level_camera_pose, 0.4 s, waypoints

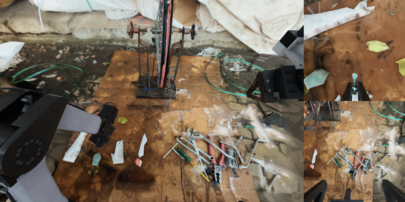R 300 250 221, 0 88 47, 100 -1 1, 92. L -248 625 264, -34 90 26, 50 -6 86, 10. Camera 711, 0 79 61, 100 0 0
R575562305500588547600499501092 L438656316466590526550494586010

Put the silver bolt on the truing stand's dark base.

L447650335479586547573481566006
